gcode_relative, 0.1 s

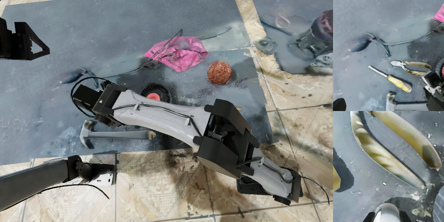R 219 189 35, 30 17 -94, 54 -84 2, 27. L 275 351 305, 47 -1 -88, 1 -100 2, 92. Camera 41 2 569, 34 6 -94, 5 -100 -4

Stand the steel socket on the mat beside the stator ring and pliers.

T1 G91 G1 X-0.5 Y0.1 Z-1.6 A-0.1 B0.1 C0.1 S20.6
T2 G91 G1 X0.0 Y0.0 Z0.0 A0.0 B0.0 C0.0 S92.0
